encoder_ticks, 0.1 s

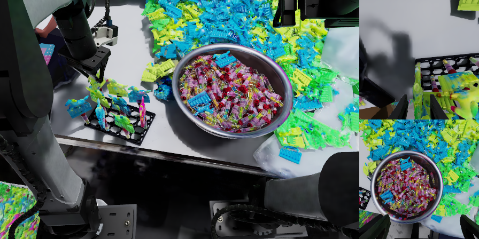R joints -13 77 99 -83 -7 -11, 280 -237 318, 49 0 -87, -1 -100 0, 93. L joints 0 106 86 -70 0 29, 342 193 109, 0 1 -100, -48 -88 -1, 31. Camera -74 11 585, 51 -5 -86, -5 -100 3
1895,2927,3177,1103,1972,1919,93,2051,3251,3023,1252,2044,2380,31

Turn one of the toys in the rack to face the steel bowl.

1895,2927,3177,1103,1972,1919,93,2053,3248,3009,1270,2044,2380,30
